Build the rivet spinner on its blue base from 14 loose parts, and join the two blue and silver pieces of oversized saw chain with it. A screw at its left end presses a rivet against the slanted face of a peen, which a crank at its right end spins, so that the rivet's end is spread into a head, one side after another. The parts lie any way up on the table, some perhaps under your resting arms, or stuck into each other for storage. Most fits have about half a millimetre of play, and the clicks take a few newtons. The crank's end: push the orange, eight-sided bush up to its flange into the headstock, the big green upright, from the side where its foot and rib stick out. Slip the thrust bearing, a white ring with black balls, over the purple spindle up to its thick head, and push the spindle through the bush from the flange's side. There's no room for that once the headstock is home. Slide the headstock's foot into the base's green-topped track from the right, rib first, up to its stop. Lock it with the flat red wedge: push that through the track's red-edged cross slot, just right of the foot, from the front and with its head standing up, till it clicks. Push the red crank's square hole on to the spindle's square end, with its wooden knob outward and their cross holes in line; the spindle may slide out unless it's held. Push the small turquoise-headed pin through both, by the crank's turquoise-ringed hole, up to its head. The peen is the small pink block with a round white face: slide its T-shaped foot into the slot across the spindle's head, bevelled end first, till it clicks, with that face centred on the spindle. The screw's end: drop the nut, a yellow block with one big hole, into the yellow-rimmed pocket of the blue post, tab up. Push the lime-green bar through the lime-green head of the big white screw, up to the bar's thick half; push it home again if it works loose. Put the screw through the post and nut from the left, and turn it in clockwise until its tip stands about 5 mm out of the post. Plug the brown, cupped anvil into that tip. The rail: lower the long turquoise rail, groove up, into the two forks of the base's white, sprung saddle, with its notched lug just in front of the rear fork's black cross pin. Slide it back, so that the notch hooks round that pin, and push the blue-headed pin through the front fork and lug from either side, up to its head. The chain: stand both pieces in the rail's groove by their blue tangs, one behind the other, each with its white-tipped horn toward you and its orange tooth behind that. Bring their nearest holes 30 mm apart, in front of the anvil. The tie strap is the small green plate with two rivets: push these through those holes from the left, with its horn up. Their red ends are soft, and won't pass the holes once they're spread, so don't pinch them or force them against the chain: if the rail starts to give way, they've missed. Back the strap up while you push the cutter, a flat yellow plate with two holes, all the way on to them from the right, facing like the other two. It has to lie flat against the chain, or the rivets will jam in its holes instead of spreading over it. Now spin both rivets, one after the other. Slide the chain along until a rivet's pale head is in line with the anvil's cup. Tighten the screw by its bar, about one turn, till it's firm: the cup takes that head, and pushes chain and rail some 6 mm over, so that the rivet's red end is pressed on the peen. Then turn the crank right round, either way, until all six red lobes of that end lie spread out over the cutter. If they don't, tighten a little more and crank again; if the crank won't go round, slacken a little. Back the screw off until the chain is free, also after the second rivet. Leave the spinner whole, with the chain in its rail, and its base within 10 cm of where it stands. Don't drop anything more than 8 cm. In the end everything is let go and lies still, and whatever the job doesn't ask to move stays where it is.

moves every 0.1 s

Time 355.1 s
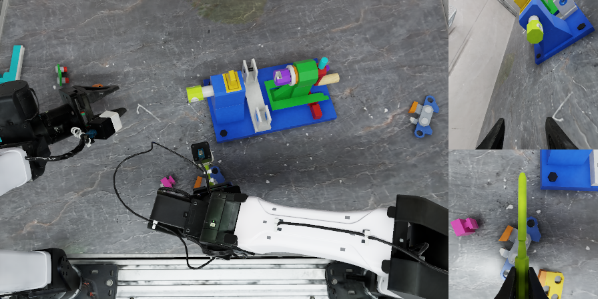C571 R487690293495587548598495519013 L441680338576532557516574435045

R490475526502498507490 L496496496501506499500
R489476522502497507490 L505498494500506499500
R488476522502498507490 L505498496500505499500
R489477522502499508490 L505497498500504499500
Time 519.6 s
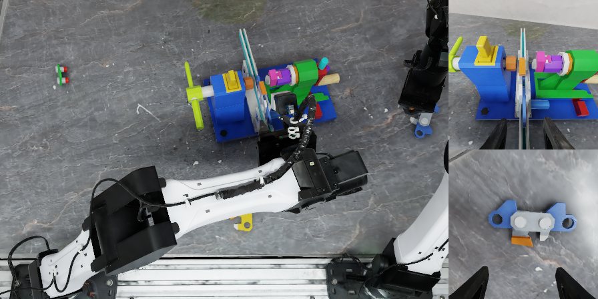C571 R598695345518598497460505409073 L517676324482551584598499521040

R509503487492504495500
R507501487493502495500
R507501487493501495500
R507501487493501495500
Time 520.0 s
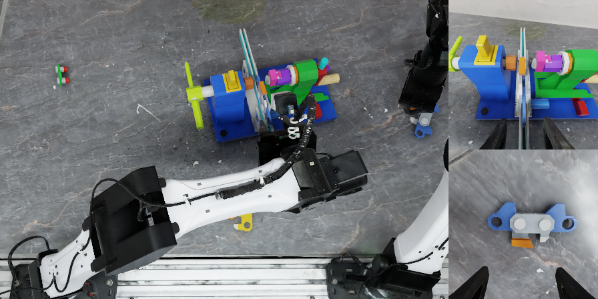C571 R599696345518598496458504409073 L517677324483551584598499521040

R506501487493501495500
R505501489494501496500
R504501492496500497500
R502500496
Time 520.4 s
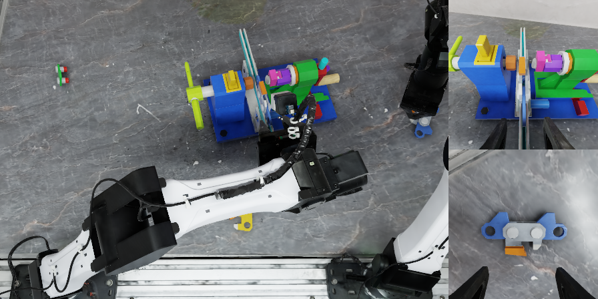C571 R600696342522597491457501410073 L517677324483551584598499521040

hold
hold
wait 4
R501509500
R503515499
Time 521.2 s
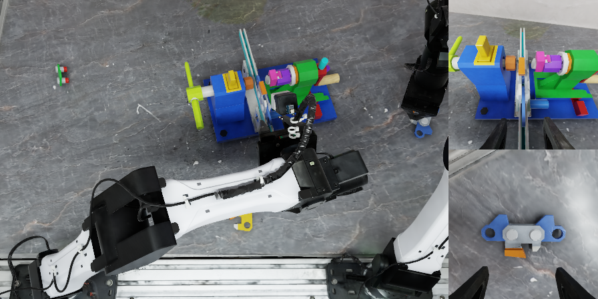C571 R600696342522597491457501410073 L517676324483551584598499521040

R504520498500500500500
R504520498
R505517499
R504514501
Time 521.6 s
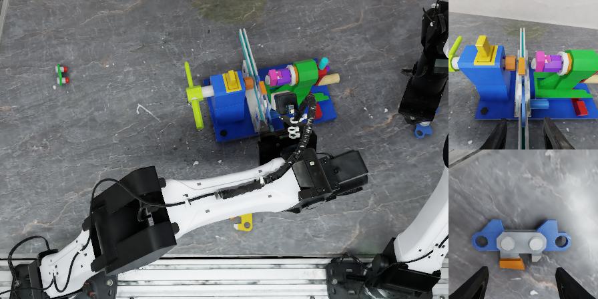C571 R601701341522597490456500410073 L517676324483551584598499521040

R504513500
R504513500
R504513499
R504512499
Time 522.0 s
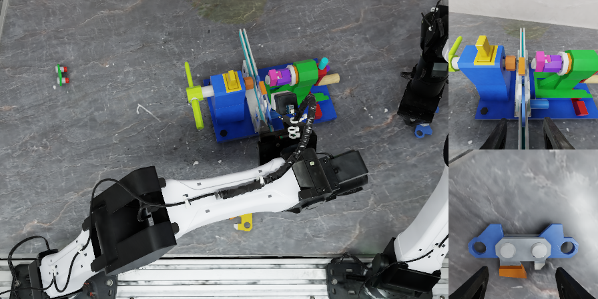C571 R602703341522597490456501410073 L517676324483551584598499521040

R503511499
R502509499500499500495
R502507499500499500495
R502506498500499500491
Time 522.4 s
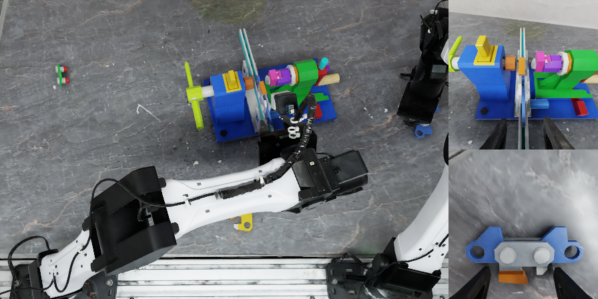C571 R602705341522597491456502410067 L517676324483551584598499521040

R502505498499499500491
R501505498499499500492
R501504498
R501503498
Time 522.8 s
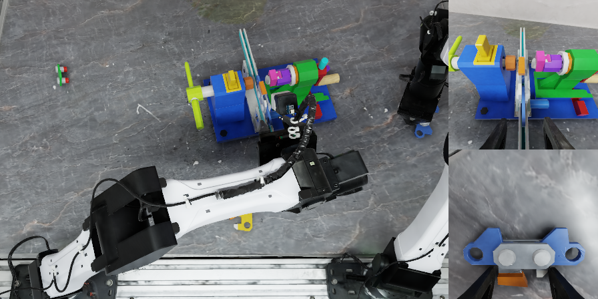C571 R602706341522597490456501410058 L517677324483551584598499521040

R501502499
hold
hold
R500500500500500500495
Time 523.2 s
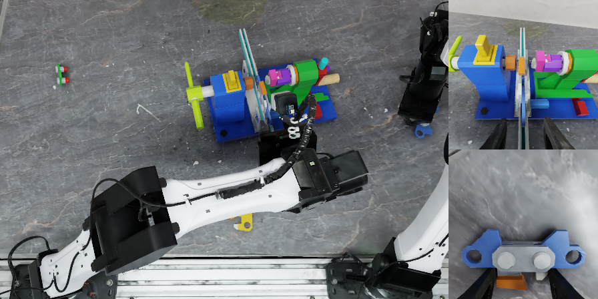C571 R603706341522597490457501410057 L517677324483551584598499521040

R500500499500500500495
R500500499500500500492
R500500499500500500494
hold
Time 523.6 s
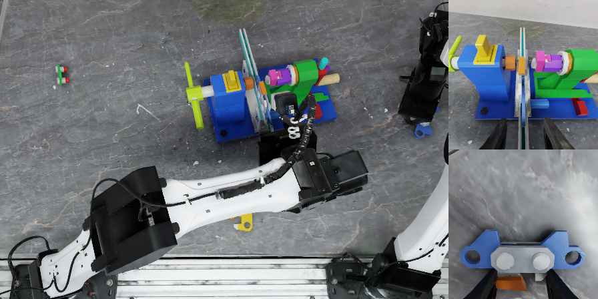C571 R603706340522597490457501410051 L517677324483551584598499521040

hold
hold
hold
R500499500500500500495
R500499500500500500506
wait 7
R499489500 L486494504498499501495
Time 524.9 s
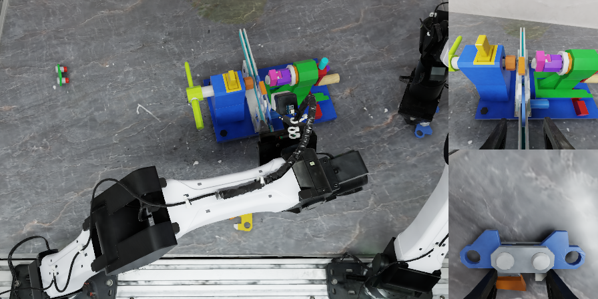C571 R603706340522597490457501410051 L517677324483551584598499521039

R497478499 L473488508497499502495
R496467499 L461482511495498503492
R496468502 L467477510496499501492
R489468500504499505500 L468472510496499499492
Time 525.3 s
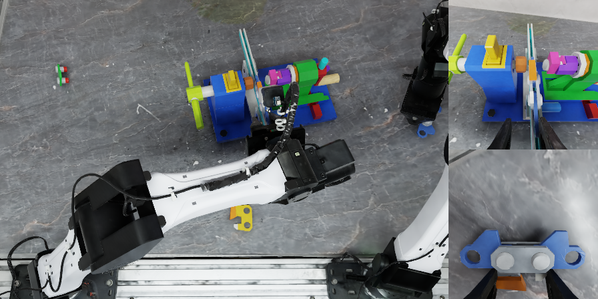C571 R602703339522597487457498410051 L512677326483556581598499521029

R481469496505497510500 L452472513496498505500
R474469494505496515500 L438472516496497508500
R476475495504496513500 L438471515498496512500
R472480493503495514500 L439475517498496511500
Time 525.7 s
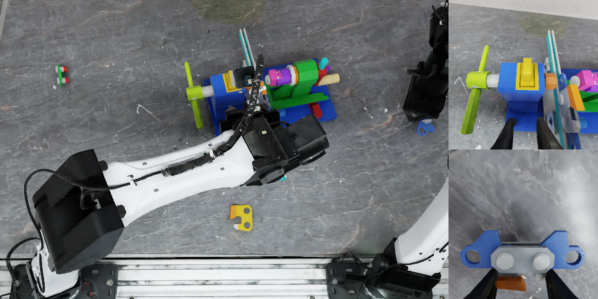C571 R598696338513599491460497409051 L498673331478561577597503525026

R468483490503495516500 L454483511497499507500
R464481488503494518500 L454491507495501507500
R471480492504496515500 L467491505496502503500
R470479494505496515500 L466489509496501501500
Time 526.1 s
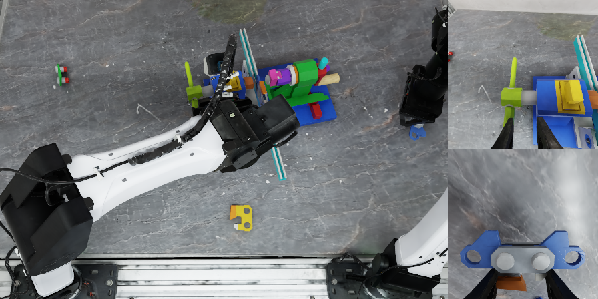C571 R591694335501600491464492407051 L486672334472562573596512526026

R467480493505495517500 L466490509496501500500
R462479490504494519500 L459492509494501501500
R469481493504495516500 L468492507496501500500
R467480493504495516500 L469492507496501500500
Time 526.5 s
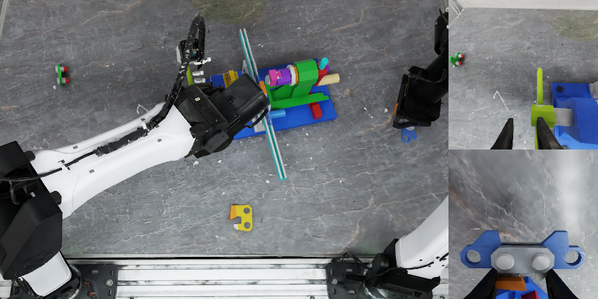C571 R585691332488599493468490406051 L474671338469565569595516527026

R465479491504494517500 L468493507495502500500
R460478489504494519500 L461494508494502501500
R466479492504495516500 L469493507496501500500
R465479492504495516500 L470492507496502500500
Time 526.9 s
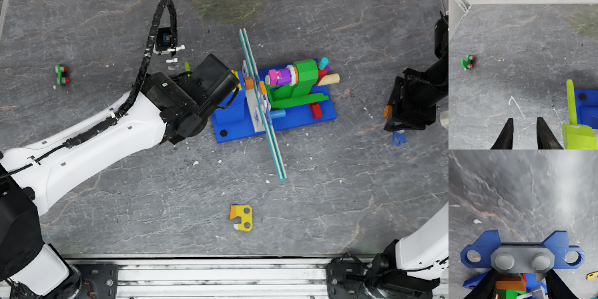C571 R578688330476597494473487405051 L463671342466568565594520528026

R463479491504494518500 L469494507496502500500
R459477488504493520500 L462495508494502501500
R466479491504495516500 L469493507496501500500
R465477491504495517500 L470493507496502500500
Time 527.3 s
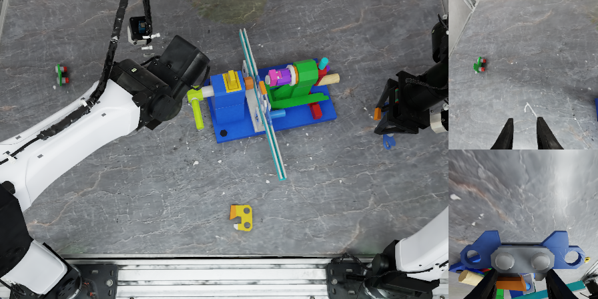C571 R571685327465593494479486403051 L452671345464572560593524528026

R463477491504495518500 L469494506496503500500
R459476488504494521500 L463494508495502500500
R465478490504495517500 L470493506497501500500
R465477490504495518500 L472493506497502500500
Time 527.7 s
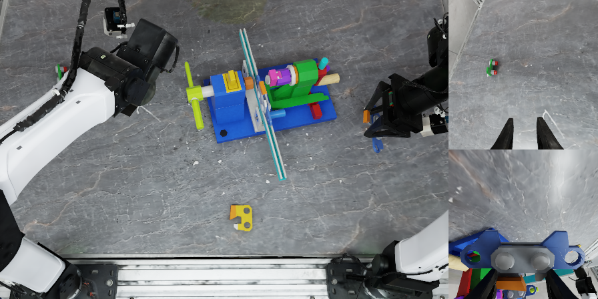C571 R564682325454588493485485402051 L441672348461574554592528528026

R463475490504495519500 L471494507497503500500
R459474488504494521500 L464494510496503500500
R465476490504495518500 L470493508
R465475490504496518500 L473498507498502500500
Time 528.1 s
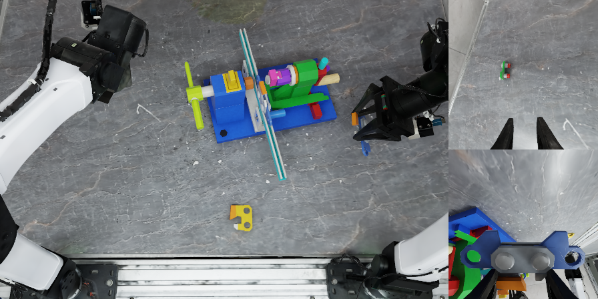C571 R557680322443582492492485401051 L429673351458577549591532528026

R464474489504496520500 L474502508498503500500
R459473487504495522500 L469507511497502500500
R466475489503496518500 L474507508
R465474490504496519500 L478516508497502500500
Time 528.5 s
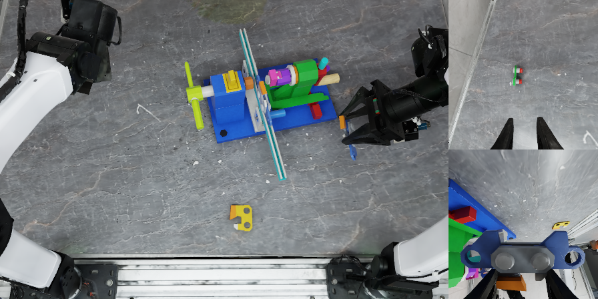C571 R550677319434574491498486401051 L419674354457578546590533528026

R464472489504496520500 L480526508497503500500
R460471487504495523500 L476534510496503500500
R467473490503496519500 L480526508497502500500
R467472490503497520500 L482524510499502500500
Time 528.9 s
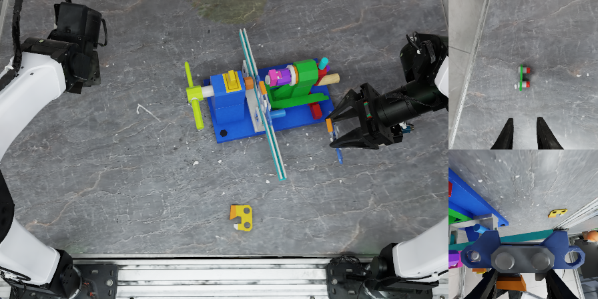C571 R543674317425565488504488401051 L412683356456580541589537526026

R466471489503497521500 L483524511500502500500
R461470486503496523500 L479531511499502500500
R468472490503497520500 L482525508
R464469489503497523500 L491514506
